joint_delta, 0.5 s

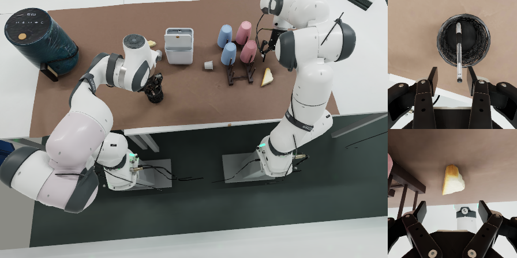R joints 22 23 -31 -109 14 83 -2, 411 -421 78, -69 16 -71, -23 -97 0, 87. L joints -10 -41 -31 -154 -19 116 -41, 272 201 151, 0 5 -100, 32 -95 -5, 44. Camera -221 28 1098, 29 -2 -96, -8 -100 -1

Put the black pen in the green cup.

R500500500500500500500501 L480510495462458553511501
